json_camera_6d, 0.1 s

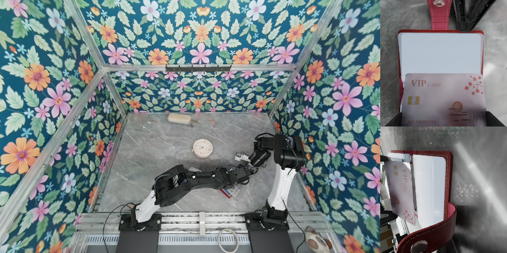R 317 291 917, -62 76 19, 43 12 89, 0. L 218 316 860, 30 36 88, 69 56 -46, 84. Camera 911, 0 -62 -78
{"right": {"position": [0.317, 0.291, 0.917], "rotation": [-0.654, -0.639, 0.405, 0.431, 0.124, 0.894], "gripper": 0.000}, "left": {"position": [0.218, 0.316, 0.860], "rotation": [0.659, -0.748, 0.083, 0.691, 0.557, -0.461], "gripper": 0.084}}

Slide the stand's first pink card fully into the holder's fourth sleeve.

{"right": {"position": [0.317, 0.291, 0.916], "rotation": [-0.654, -0.639, 0.405, 0.431, 0.126, 0.894], "gripper": 0.000}, "left": {"position": [0.217, 0.319, 0.862], "rotation": [0.662, -0.744, 0.089, 0.691, 0.559, -0.458], "gripper": 0.064}}
